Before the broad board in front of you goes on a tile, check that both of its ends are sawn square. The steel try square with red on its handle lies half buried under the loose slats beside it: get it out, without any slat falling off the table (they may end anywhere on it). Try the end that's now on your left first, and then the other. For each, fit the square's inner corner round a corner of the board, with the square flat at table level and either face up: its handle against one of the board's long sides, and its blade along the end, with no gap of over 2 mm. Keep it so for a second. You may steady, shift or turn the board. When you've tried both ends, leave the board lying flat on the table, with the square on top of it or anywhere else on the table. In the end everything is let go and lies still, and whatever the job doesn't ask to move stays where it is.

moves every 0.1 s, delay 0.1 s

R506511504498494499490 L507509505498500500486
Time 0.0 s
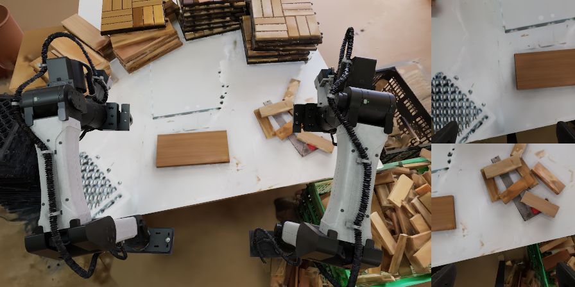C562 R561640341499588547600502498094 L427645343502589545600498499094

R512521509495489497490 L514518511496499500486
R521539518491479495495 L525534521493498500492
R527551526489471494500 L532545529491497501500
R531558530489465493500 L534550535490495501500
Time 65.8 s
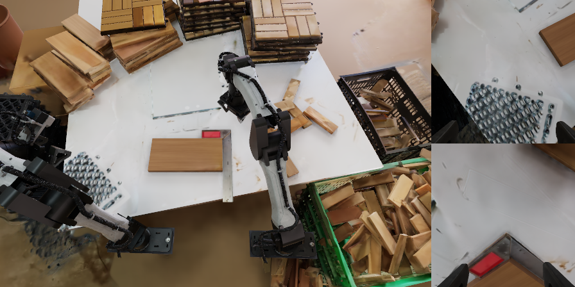C562 R514698384499600499572500430070 L379664333529580552588499452094

R500497500
R499496500
R499496501
R499496501
R500496501
R500496501
R499496501
R499496500
R499496501
R500496501
R500496501
R499497500
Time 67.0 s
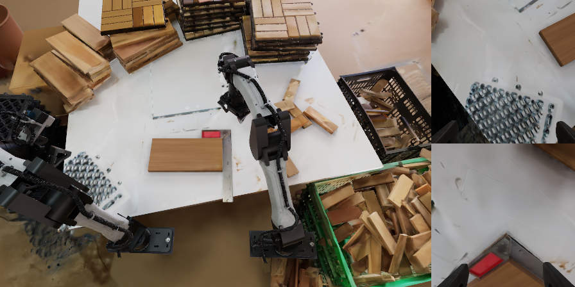C562 R514698384499600498572500430070 L379664333529580552588499452094

R499498500
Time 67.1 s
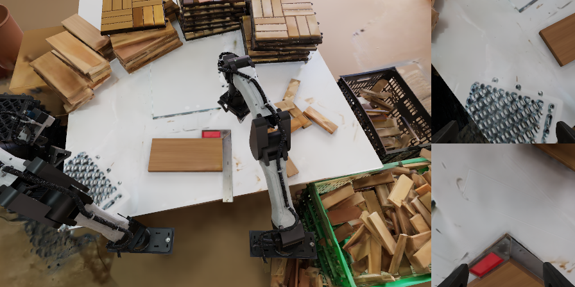C562 R514698385499600499572500430070 L379664333529580552588499452094

done
